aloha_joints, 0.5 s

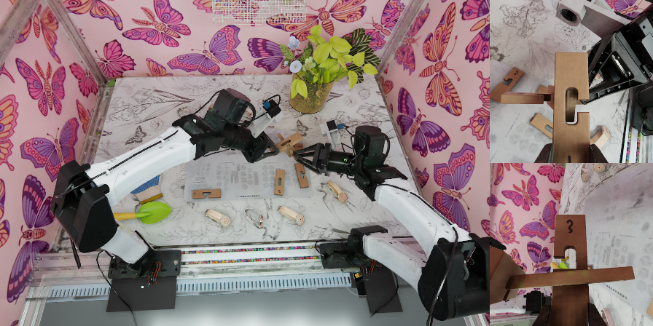R joints 6 57 27 -3 -55 43, 244 -141 175, 39 87 -31, 15 -39 -91, 27. L joints -46 90 74 -27 28 2, 246 -65 221, 10 -80 -60, -89 -34 31, 27. Camera -130 30 825, 48 -3 -88, -4 -100 1
[-0.806, 1.573, 1.293, -0.466, 0.491, 0.031, 0.29, 0.103, 0.990, 0.463, -0.059, -0.964, 0.758, 0.29]

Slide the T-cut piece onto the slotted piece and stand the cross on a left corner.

[-0.928, 1.511, 1.214, -0.383, 0.193, 0.097, 0.16, 0.102, 0.988, 0.463, -0.053, -0.961, 0.759, 0.16]
